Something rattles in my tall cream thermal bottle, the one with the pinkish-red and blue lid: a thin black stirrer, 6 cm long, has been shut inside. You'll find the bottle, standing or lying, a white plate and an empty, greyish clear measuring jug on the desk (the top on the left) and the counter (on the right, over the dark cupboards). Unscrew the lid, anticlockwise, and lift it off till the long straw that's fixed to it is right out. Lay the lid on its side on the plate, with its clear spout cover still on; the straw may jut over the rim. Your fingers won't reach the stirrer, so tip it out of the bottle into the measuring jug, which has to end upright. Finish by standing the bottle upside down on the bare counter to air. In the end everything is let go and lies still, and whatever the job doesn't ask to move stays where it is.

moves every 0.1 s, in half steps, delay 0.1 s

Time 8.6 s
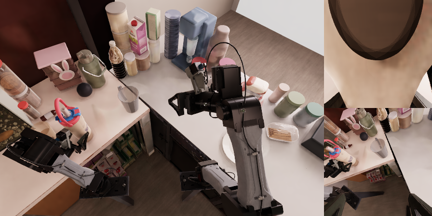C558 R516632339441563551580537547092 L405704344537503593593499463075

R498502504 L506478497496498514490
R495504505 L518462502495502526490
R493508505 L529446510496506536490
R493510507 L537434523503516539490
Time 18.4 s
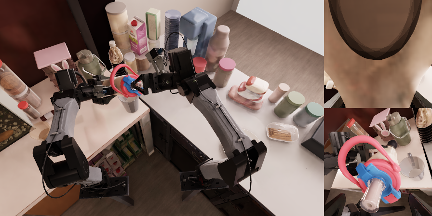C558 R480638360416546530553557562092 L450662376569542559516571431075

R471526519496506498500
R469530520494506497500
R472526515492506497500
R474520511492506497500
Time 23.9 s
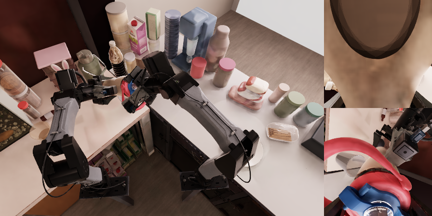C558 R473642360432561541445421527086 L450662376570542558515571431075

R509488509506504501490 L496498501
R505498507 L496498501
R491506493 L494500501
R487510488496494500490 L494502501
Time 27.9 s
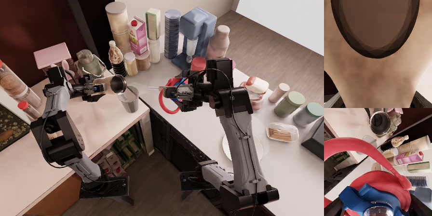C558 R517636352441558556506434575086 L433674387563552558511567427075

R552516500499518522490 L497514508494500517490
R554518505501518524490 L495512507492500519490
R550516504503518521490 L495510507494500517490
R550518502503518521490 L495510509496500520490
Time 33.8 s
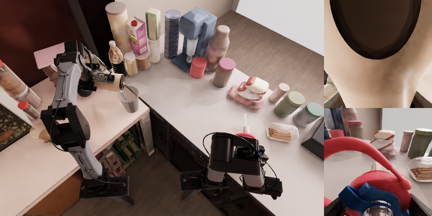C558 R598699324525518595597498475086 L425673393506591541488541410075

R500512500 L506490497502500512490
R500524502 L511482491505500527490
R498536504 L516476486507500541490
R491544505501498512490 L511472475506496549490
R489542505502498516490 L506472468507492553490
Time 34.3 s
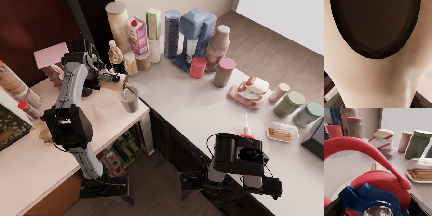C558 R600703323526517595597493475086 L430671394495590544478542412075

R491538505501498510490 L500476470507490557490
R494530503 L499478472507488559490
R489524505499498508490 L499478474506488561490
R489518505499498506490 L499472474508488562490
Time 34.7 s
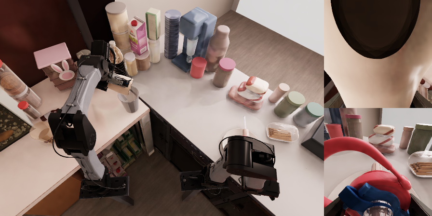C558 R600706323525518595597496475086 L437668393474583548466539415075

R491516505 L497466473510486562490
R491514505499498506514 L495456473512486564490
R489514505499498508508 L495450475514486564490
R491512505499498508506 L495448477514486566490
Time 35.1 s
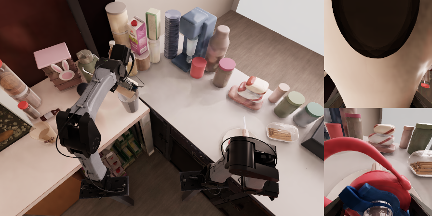C558 R600707323526517595597495475092 L444665391454572553455533417075

R491514505499498508500 L495448477514486568490
R491510495497500506500 L499452478513484570490
R492508485495500505500 L502456482511484572490
R500502468478500495500 L506460487511484572490
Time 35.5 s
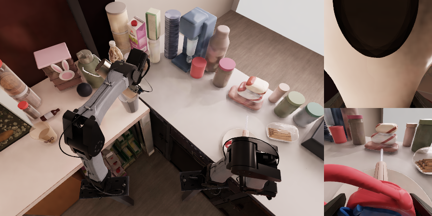C558 R596707324522517596597507476092 L449659389437554556447524418075

R506504452464498485500 L511454491515486570490
R504504436446494481500 L515448492521488571490
R504502422436490478500 L521446493523490571490
R502494420434488480500 L509454495521490555490
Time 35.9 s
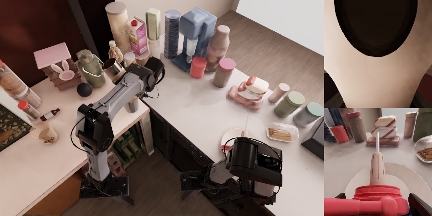C558 R595705317522531592596511473092 L455657387425534556443508418075

R499492427439488484500 L498458502521492539490
R497494443449490490500 L488462502521494525490
R499490456461492493500 L486464500515494524490
R500484464470494498500 L486470498509496523490
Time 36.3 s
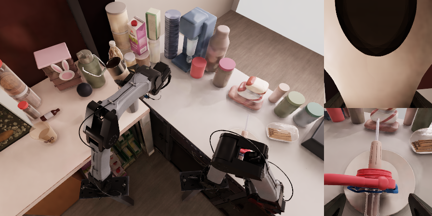C558 R593702309520550584597502476092 L457656387422525557444510418075

R504480468474496497500 L486472498509496521490
R506480470476498495500 L490476501508496519490
R505482474480500496500 L490482499506496517490
R507484475482500498500 L492486501504498513490
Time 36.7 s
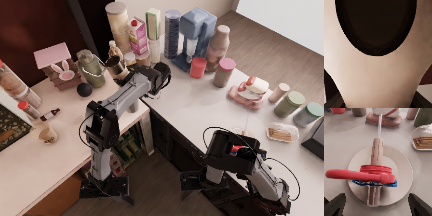C558 R593699307518556581598500478092 L455653387420519556444507417075

R507482477484500498500 L496488503505498509490
R507482477484500498500 L496492500501500506490
R507484477484500496500
R509488479486502496500
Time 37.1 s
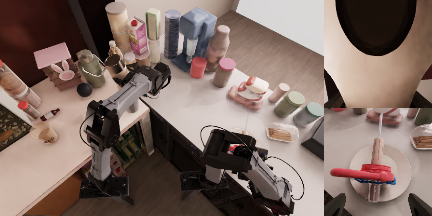C558 R593697306517559579598501479092 L455652387419515557444509418075

R508492483488502497500 L498504498
R508494485490502497500 L498504498
R508494485490502497500 L498504498
R508494485490502497500 L499502496
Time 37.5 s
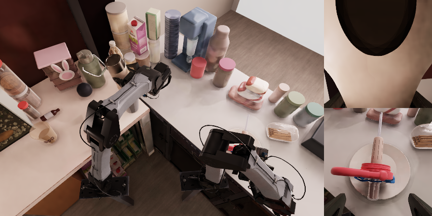C558 R593697306517560578598500479092 L455652387419515557444507418075

R508494485490502497500
R505496489494502499500 L498496498
R503498492 L498496498
R500500496 L498496498
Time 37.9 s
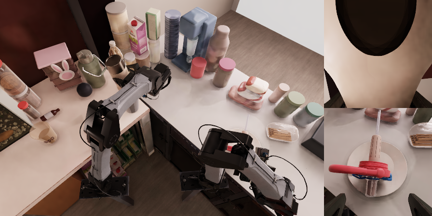C558 R593696304518563576598498478092 L455653387419515557444506418075

L498496498
L498496498
L498494498
L498494498
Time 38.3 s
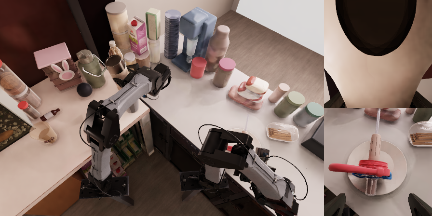C558 R593696304518563575598498478092 L455653387419515557444506418075

L500496498
hold
hold
hold
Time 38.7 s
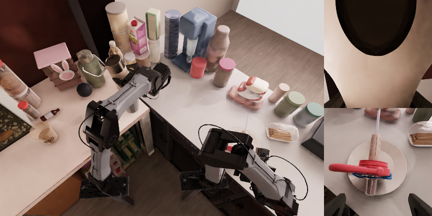C558 R593696304518563575598498478092 L455652387419515557444507418075

L494476501
L486452502
L516426502502508496490
L544406503509514493490
L569426509509518493490
L589460511507520495490
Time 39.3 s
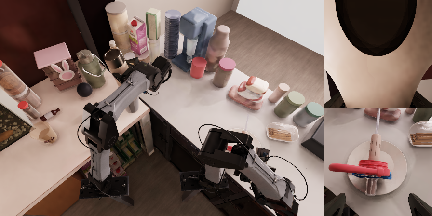C558 R593696304518563575598498478092 L459641388422516561440511421075

L595492518502520496490
L595524528498518500490
L597550534494516503490
L597560534492514503490
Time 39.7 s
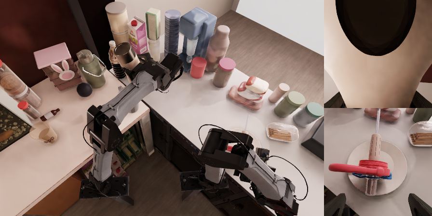C558 R593696304518563575598498478092 L472639389429516569433515428075

L595564534494514501490
L589566531496512501490
L585566531496510501490
L581572530496510503490
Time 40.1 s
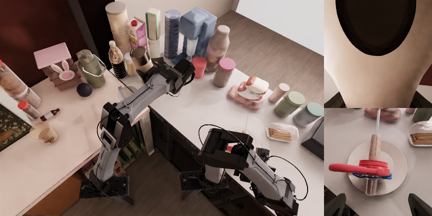C558 R593696304518563575598498478092 L485647393434517573428512432075

L577580528495508505490
L573584527495508505490
L569588527495506509490
L566590524497504512490
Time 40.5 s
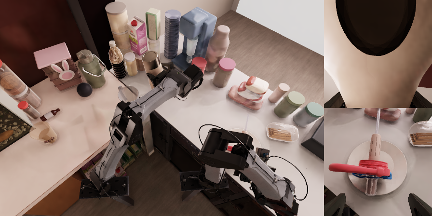C558 R593696304518563576598498478092 L495658396436517575425509434075

L562588524499504512490
L552592521506500519490
L544588520509498523490
L532572516511498524490
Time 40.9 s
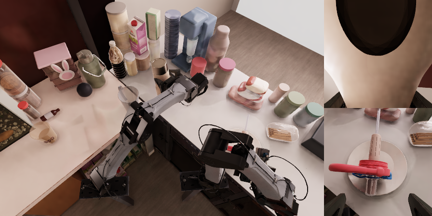C558 R593696304518563576598498478092 L502671399436514576424501435075

L523562511510498517490
L517550506511498511490
L514540504511498509490
L512542501509500507490
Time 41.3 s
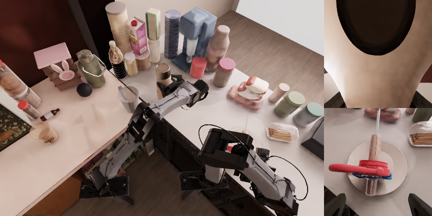C558 R594696304518563576598498478092 L503679400435509575424497435075

L512542501509500507490
L512538501509500507490
L510536499507500509490
L508542499505500511490
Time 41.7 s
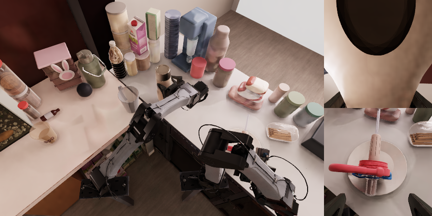C558 R594696304518563576598498478092 L504681401435509575424500434075

L508546499505500511490
L508548497505500511490
L508550497502500512490
L508550497502500512490
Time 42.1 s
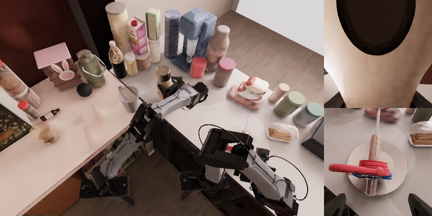C558 R594696304518563576598498478092 L504683401435509575425501434075

L508544497502500512490
L508538497503500510490
L506532497505500511490
L506530497505500511490
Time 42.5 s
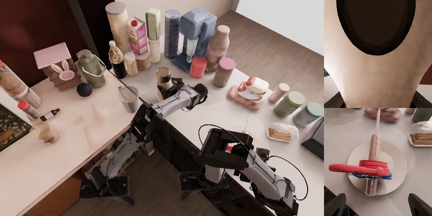C558 R594696304518563576598498478092 L504685401435509575425501434075

L508528497503500510490
L508528497502500512490
L508522499503500510490
L506508501505500505490
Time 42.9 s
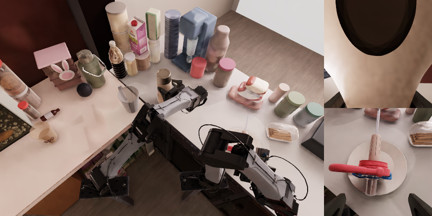C558 R594696304518563576598498478092 L505687400435505575424497435075

L500506504
L498506504
L498506502
L498506502
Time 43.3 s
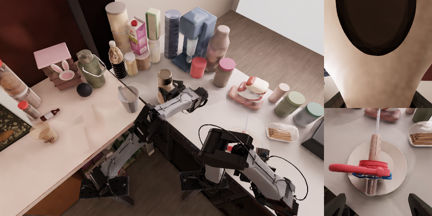C558 R594696304518563576598498478092 L505688400435503576424498435075

L498506502
L498506502
L500506500
L500506500
L500506500
L500506500
L500506500
L500504500
L500504500
L500504500
L500504500496500498518
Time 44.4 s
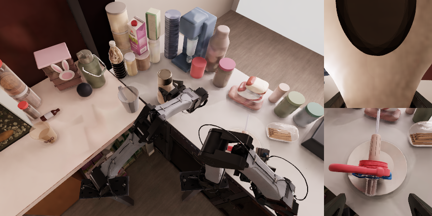C558 R594696304518563576598498478092 L505688400434503576424499435075

L500504500496500498517
L500504500496500498513
L500504500
L500504500
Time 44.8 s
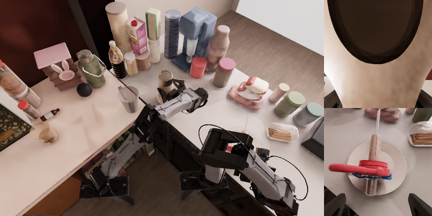C558 R594696304518563576598498478092 L505688400434503576424498435091

L500506500
L509504491496504498500
L516504482496506498500
L524496469494510497500
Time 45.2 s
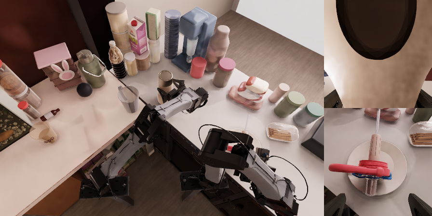C558 R594696304518563576598498478092 L505688400435504576424498435091

L534488454493514495500
L541464445491518491500
L540428440494518487500
L531402443494516487500
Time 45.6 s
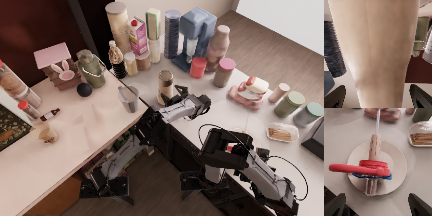C558 R594696304518563576598498478092 L512691393441509580419496441091

L525398447493516489500
L511430463493510493500
L501456476492506499500
L496474487
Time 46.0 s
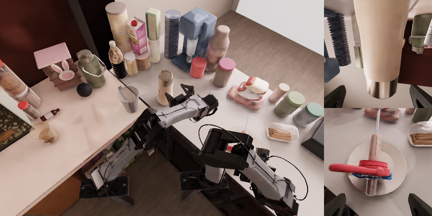C558 R594696304518563576598498478092 L515682387446513583416498446091

L497476492
L497474492
L497474494
L497474494
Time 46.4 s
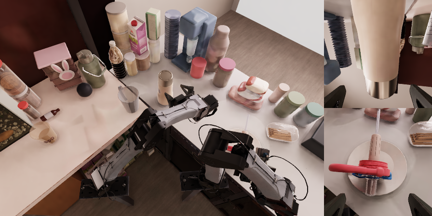C558 R594696304518563576598498478092 L515682387446514583416497446091

L497476494
L499484494
L500498496
L500506498
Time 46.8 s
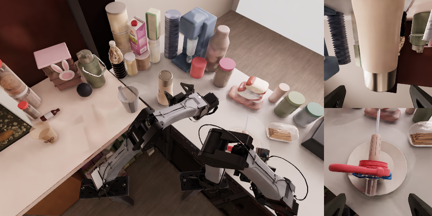C558 R594696304518563576598498478092 L515678386447514583416499446091

L500508500
L498504500
hold
hold
